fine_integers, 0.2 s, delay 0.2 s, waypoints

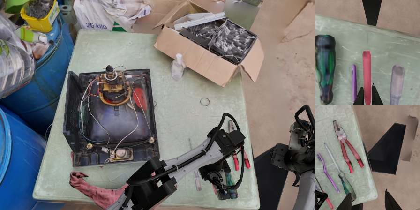R 247 -366 220, 37 -10 -92, -28 -96 -1, 41. L 201 -186 53, -32 -14 -94, -24 97 -6, 9. Camera 33 20 931, 47 1 -88, 4 -100 1
24739,-36597,22038,30012,-4353,6037,4113,20088,-18647,5308,3302,-27727,1385,876

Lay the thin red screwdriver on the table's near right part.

24710,-36641,22116,29997,-4326,6006,4134,20066,-18700,2127,2429,-27965,1462,0
